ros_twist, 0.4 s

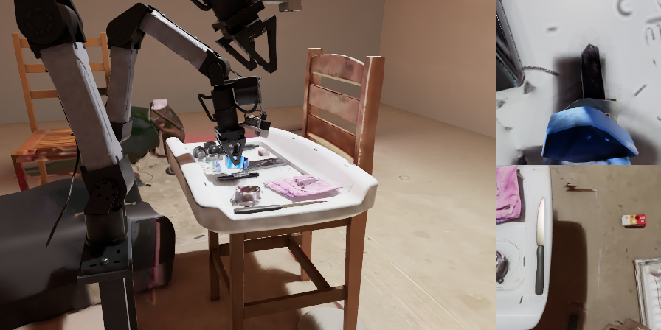R 272 -269 323, 48 0 -88, 0 -100 0, 92. L 324 109 56, 16 1 -99, -3 -100 -1, 39. Camera 56 -914 345, 27 92 -28, 96 -29 -1

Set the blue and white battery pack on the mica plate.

right_twist: {linear: {x: 0.000, y: 0.000, z: 0.000}, angular: {x: 0.00, y: 0.00, z: 0.00}}
right_gripper: {position: 0.092}
left_twist: {linear: {x: 0.002, y: -0.002, z: -0.009}, angular: {x: 0.00, y: -0.01, z: 0.00}}
left_gripper: {position: 0.035}
